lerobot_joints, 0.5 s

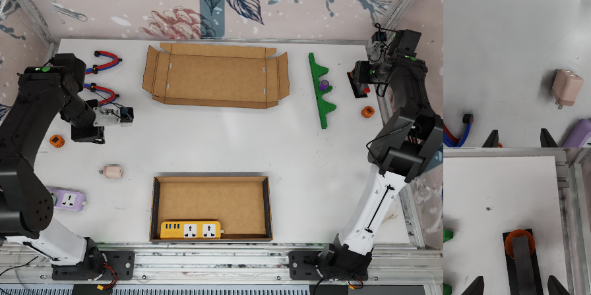R joints -18 139 121 -37 -9 -15, 573 -475 66, 57 -3 -82, -3 -100 1, 57. L joints 3 101 84 -71 5 82, 325 300 118, 1 -8 -100, -99 -17 0, 37. Camera -12 -4 847, 38 -2 -92, 0 -100 2
{"right_j1.pos": -18.5, "right_j2.pos": 139.3, "right_j3.pos": 120.8, "right_j4.pos": -36.6, "right_j5.pos": -9.4, "right_j6.pos": -15.3, "right_grip.pos": 62, "left_j1.pos": 2.6, "left_j2.pos": 101.2, "left_j3.pos": 83.5, "left_j4.pos": -70.9, "left_j5.pos": 4.7, "left_j6.pos": 82.4, "left_grip.pos": 40}

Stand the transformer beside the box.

{"right_j1.pos": -18.1, "right_j2.pos": 143.7, "right_j3.pos": 124.6, "right_j4.pos": -34.1, "right_j5.pos": -8.9, "right_j6.pos": -13.7, "right_grip.pos": 61, "left_j1.pos": 2.6, "left_j2.pos": 101.2, "left_j3.pos": 83.5, "left_j4.pos": -70.9, "left_j5.pos": 4.7, "left_j6.pos": 82.4, "left_grip.pos": 39}
